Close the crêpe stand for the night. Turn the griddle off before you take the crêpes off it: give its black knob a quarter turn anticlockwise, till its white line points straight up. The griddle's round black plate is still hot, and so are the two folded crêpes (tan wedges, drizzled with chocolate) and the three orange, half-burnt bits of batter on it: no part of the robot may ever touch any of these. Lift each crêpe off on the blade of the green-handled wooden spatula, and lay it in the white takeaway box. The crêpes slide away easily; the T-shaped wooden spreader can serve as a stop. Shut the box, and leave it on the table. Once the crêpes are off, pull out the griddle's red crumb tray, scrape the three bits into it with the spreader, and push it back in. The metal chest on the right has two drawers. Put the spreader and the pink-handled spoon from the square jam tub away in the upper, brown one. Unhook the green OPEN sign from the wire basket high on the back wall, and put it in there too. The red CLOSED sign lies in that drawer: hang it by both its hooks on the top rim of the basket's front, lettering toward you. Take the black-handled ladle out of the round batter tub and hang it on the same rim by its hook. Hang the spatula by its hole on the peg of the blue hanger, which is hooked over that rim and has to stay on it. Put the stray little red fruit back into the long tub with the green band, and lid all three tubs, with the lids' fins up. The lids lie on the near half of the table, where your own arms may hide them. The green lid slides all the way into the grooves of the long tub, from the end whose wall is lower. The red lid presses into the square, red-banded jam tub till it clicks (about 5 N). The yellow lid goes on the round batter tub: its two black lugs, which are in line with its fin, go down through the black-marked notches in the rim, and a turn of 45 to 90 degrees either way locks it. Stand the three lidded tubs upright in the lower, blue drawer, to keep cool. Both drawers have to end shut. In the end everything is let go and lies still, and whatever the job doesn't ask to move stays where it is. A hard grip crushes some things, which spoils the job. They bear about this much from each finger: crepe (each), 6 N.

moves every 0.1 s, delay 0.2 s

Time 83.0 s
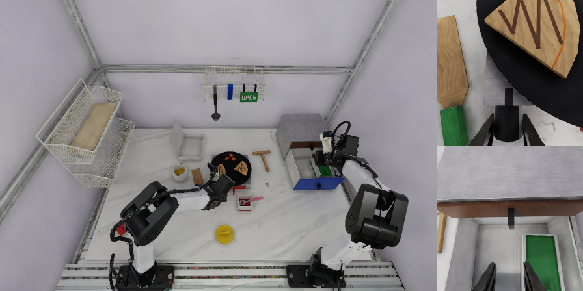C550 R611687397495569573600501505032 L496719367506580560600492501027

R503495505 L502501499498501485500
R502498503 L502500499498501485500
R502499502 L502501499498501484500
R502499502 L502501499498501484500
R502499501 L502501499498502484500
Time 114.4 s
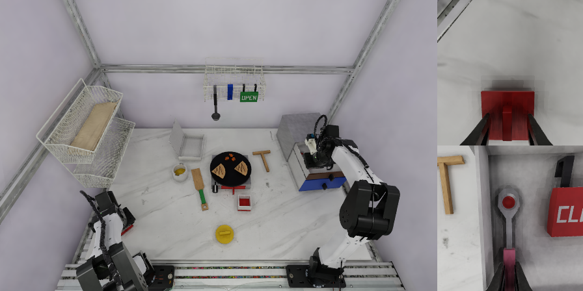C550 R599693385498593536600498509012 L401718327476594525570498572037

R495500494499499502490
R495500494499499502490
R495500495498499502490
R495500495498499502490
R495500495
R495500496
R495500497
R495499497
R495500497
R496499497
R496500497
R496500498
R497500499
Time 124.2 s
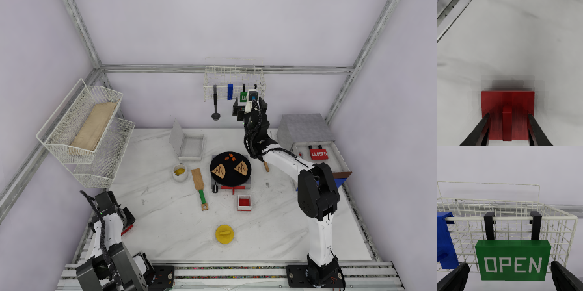C550 R530637434498486599600496501092 L401718327476594525570498572037

R502496502
R502496501
R503496501
R502497501
R502498501
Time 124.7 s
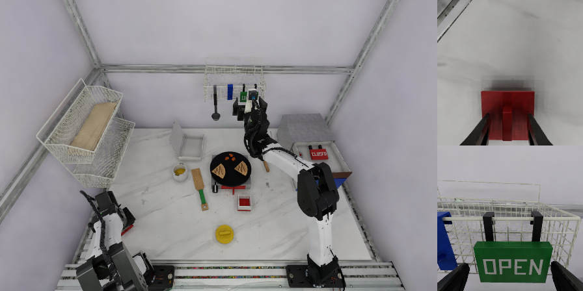C550 R530637434498486599600496501092 L401718327476594525570498572037

R501498500
hold
hold
hold
R500500500500501500473
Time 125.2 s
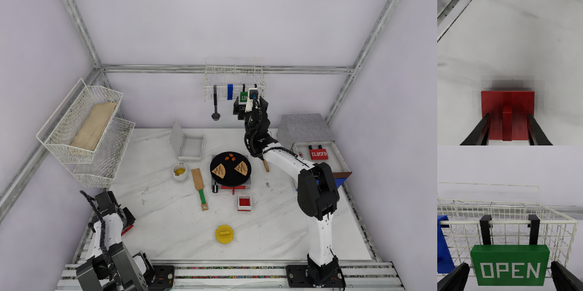C550 R530637434498486599600496501092 L401718327476594525570498572037

R500500500500501500473
R500500500500501500485
R500500500500500500491
R500500500500500500491
R500500500500500500492
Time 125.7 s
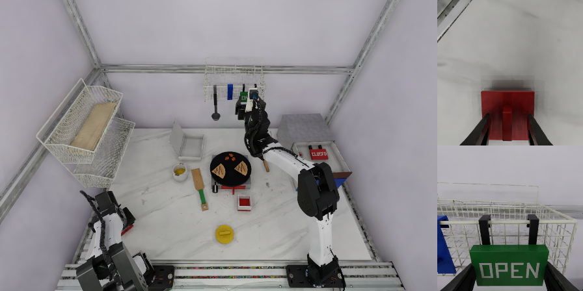C550 R530637434498486599600496501074 L401718327476594525570498572037

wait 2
R500500499497501500490
R500500498494501500490
R500500496491501500490
R500499495490500500490
R500500493485499499490
R501499491481499499490
R501500492484499498490
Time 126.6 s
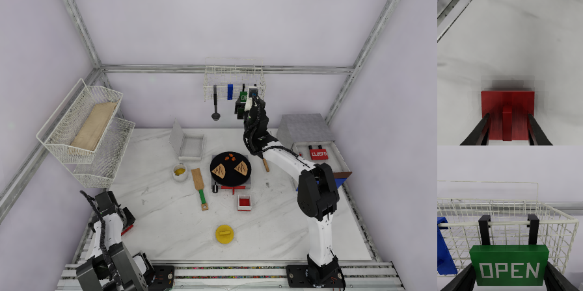C550 R530637434501493600600498499074 L401718327476594525570498572037

R502500494489499498490
R503495496494499499490
R503488497496499499490
R503482498498498499490
R504476499
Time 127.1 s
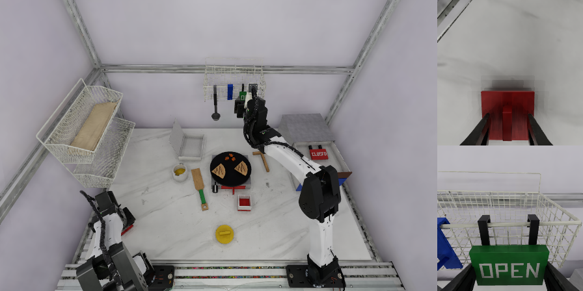C550 R529636432501506600600497499074 L401718327476594525570498572037

R503481499
R502489499
R500497499
R500498499
R500496499
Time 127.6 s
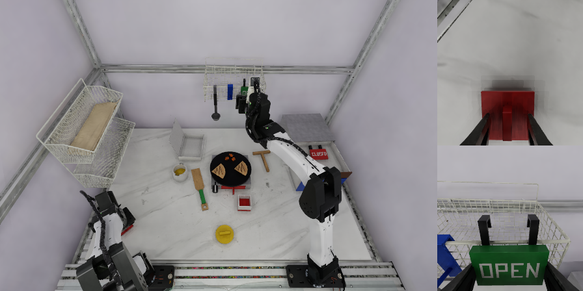C550 R530631432500507600600497500074 L401718327476594525570498572037

R500495499
R501495499
R501495499
R501495499
R501495499
